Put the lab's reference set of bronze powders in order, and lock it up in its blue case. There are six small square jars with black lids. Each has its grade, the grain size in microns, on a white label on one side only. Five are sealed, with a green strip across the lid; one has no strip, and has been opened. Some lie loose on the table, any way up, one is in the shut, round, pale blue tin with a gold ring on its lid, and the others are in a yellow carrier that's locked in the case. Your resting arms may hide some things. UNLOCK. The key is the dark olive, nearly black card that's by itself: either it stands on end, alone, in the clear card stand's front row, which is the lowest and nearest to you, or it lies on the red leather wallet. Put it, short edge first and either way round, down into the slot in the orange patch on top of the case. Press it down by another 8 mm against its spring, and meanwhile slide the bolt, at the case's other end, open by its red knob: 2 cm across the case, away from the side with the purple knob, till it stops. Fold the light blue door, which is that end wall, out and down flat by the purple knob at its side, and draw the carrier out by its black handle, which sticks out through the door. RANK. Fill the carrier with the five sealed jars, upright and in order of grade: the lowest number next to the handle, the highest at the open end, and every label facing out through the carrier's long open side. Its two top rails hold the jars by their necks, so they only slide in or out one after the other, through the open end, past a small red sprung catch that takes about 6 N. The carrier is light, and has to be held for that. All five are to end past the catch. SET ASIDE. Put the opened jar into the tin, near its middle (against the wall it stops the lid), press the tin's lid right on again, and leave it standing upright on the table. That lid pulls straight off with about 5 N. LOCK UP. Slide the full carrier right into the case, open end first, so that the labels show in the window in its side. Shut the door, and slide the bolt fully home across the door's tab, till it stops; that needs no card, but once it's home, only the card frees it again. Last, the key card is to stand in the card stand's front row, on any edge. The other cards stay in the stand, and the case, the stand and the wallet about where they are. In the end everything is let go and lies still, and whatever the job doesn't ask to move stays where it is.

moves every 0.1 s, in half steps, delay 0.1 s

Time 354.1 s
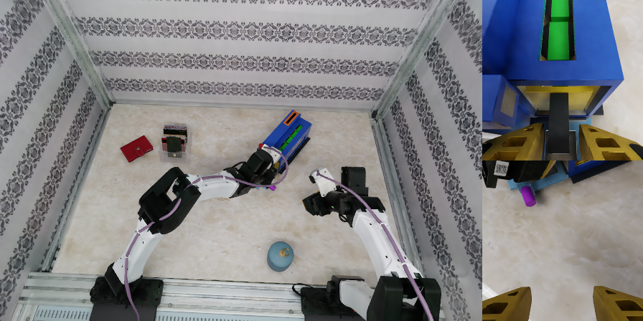C558 R557714351461578549583507556040 L529729386547562563580500439022

R380546580547436524500 L442418461509508489500
R413520559541452518500 L422372472519520481508
R448496533533470514500 L419338492531530470508
R473476515524484509500 L416326506536538464511
R482484505514488505500 L422332502538546464507
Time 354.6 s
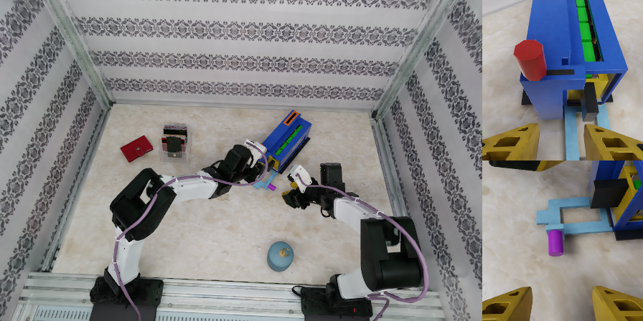C558 R542724362441566546564504576039 L517717385553555565577500437029

R488494495508492504500 L461386482527540477500
R488498493504492504500 L496436462515534487500
R490500493502494502500 L519478451504526496500
R494502492 L521498449498522498500
R496502494 L514500455496516500500
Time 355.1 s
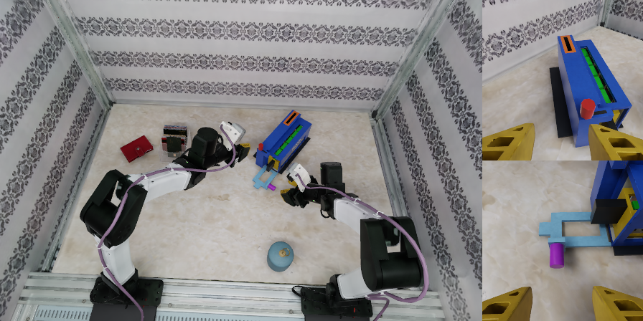C558 R540721363437561548561500579039 L505696391568534565569501427036

R500502496 L512500457496514500500
L508496466498510500500
L505492480
L499494490
L498504498
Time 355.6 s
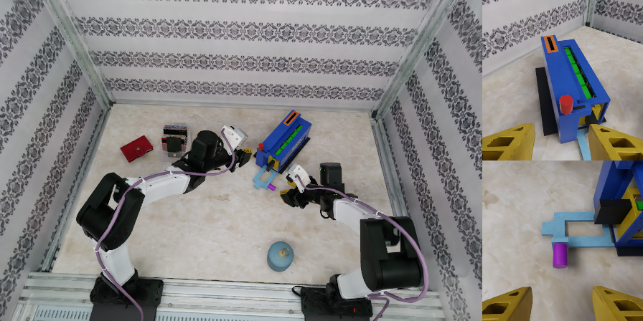C558 R540722362437561548560500580039 L507695386573534560564500423036

L496510500
L496510500
L496510500
L498508500
L498506500
L498506502
L498506502
L498504500
